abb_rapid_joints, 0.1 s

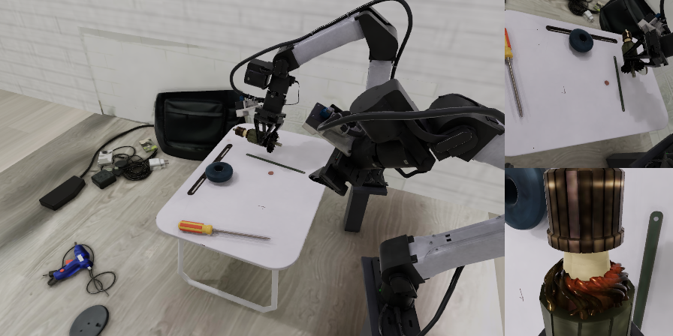R joints -9 93 63 -51 -25 13, 323 -206 89, 22 40 -89, -28 -85 -45, 43. L joints -4 38 59 -63 33 -7, 172 126 281, 59 -59 -56, -38 -81 45, 90. Camera 235 687 679, 11 -78 -61, -99 -14 0
T_ROB_R: MoveAbsJ [-8.6,93.3,63.4,-50.5,-24.5,13.4], vmax, fine, tool0;
T_ROB_R: g_MoveTo 42.8;
T_ROB_L: MoveAbsJ [-4.2,38.4,59.4,-63.3,33.2,-6.6], vmax, fine, tool0;
T_ROB_L: g_MoveTo 89.5;

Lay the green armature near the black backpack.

T_ROB_R: MoveAbsJ [-9.5,101.1,72.1,-57.0,-15.6,6.9], vmax, fine, tool0;
T_ROB_R: g_MoveTo 0.0;
T_ROB_L: MoveAbsJ [-4.4,35.1,63.5,-69.7,27.7,-0.1], vmax, fine, tool0;
T_ROB_L: g_MoveTo 90.1;
